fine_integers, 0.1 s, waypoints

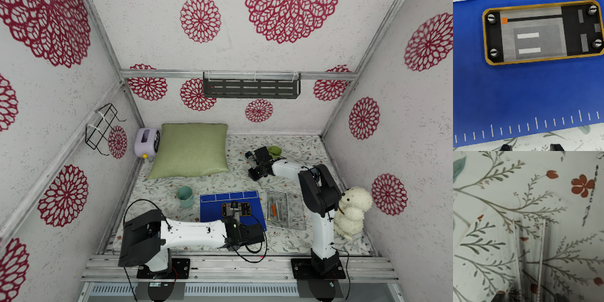R 446 -84 18, 41 28 -87, 57 -82 1, 34. L 134 33 78, 50 -4 -86, -6 -100 1, 28. Camera -132 71 868, 66 -1 -75, 0 -100 2
44639,-8436,1766,-27691,-8743,-7300,3358,13378,3269,7760,30060,-929,8151,2787

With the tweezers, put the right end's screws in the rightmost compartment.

44548,-8491,1236,-27712,-8857,-7147,3430,13457,3320,7752,30106,-1032,8145,2848
